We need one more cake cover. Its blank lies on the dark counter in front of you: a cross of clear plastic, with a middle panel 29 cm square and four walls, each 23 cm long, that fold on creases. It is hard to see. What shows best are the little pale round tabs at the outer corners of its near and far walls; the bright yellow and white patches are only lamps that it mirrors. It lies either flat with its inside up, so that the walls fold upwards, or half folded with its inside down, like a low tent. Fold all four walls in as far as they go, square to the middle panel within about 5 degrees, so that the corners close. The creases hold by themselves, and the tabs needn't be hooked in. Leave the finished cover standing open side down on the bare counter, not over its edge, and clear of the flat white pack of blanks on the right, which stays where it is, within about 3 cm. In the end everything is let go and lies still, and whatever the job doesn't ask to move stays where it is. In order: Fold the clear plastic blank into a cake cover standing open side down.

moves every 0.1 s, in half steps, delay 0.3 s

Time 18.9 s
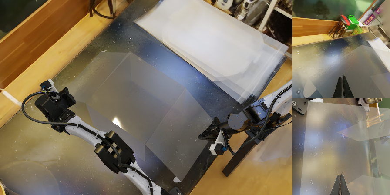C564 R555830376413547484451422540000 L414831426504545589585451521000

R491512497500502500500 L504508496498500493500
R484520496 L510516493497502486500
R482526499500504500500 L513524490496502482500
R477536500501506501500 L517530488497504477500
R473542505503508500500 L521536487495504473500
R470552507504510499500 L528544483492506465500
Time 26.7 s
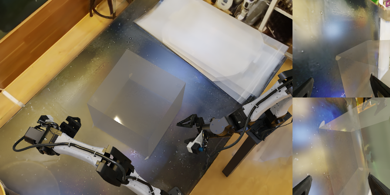C564 R539836383409540506467417545090 L425834383523573564558436551091

L500506500
L500506500
L500506500
L500506500
L500506500
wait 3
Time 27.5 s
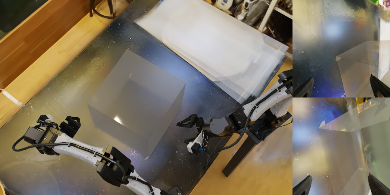C564 R539836383409540506467417545090 L424834383523573564558436551091

hold
hold
hold
hold
hold
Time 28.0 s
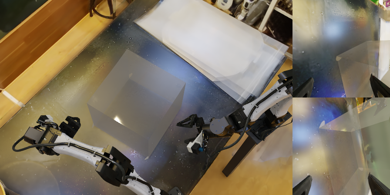C564 R539836383409540506467417545090 L424834383523573564558436551091

hold
hold
hold
hold
hold
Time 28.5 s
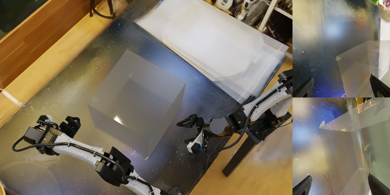C564 R539836383409540506467417545090 L424834383523573564558436551091

hold
hold
hold
hold
hold
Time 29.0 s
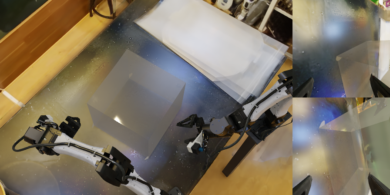C564 R539836383409540506467417545090 L424834383523573564558436551091

done
